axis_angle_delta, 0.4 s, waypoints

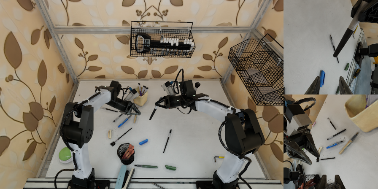R 382 -34 174, 19 86 -47, 49 -50 -72, 13. L 342 78 142, -11 -83 -55, -52 -42 74, 30. Camera -141 44 857, 66 1 -75, 1 -100 -1

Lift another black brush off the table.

right position: 4.5 -11.2 1.8; rotation: -0.61 -0.08 -0.79 37.1; gripper: 0.0
left position: 4.4 7.8 -3.4; rotation: 0.50 0.56 0.66 47.7; gripper: 3.0
